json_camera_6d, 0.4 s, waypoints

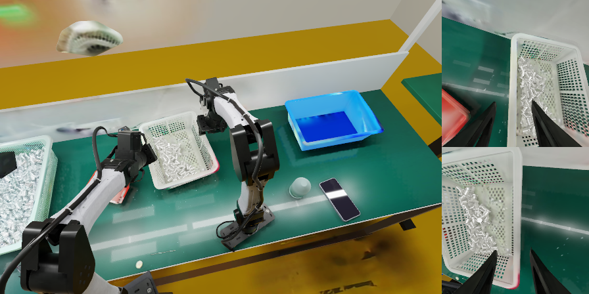R -56 -59 891, -29 37 88, 91 -19 38, 49. L -283 29 836, -9 -14 99, 90 -44 2, 53. Camera 851, 0 -53 -85
{"right": {"position": [-0.056, -0.059, 0.891], "rotation": [-0.306, -0.909, 0.285, 0.907, -0.186, 0.379], "gripper": 0.049}, "left": {"position": [-0.283, 0.029, 0.836], "rotation": [-0.431, -0.887, -0.165, 0.898, -0.440, 0.021], "gripper": 0.053}}

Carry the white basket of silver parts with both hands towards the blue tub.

{"right": {"position": [-0.069, -0.023, 0.937], "rotation": [-0.317, -0.902, 0.293, 0.904, -0.194, 0.382], "gripper": 0.050}, "left": {"position": [-0.272, 0.047, 0.894], "rotation": [-0.431, -0.887, -0.166, 0.898, -0.440, 0.019], "gripper": 0.052}}
